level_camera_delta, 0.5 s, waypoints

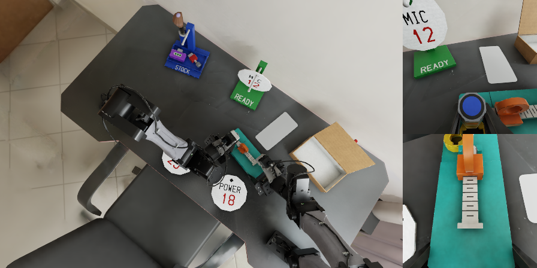R 215 931 47, -44 74 50, 78 5 62, 82. L 114 884 159, 76 33 56, 59 3 -81, 28. Camera 952, 0 98 19, 100 0 0

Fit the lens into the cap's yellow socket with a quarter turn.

R501503497503499495483 L492495490500495500484
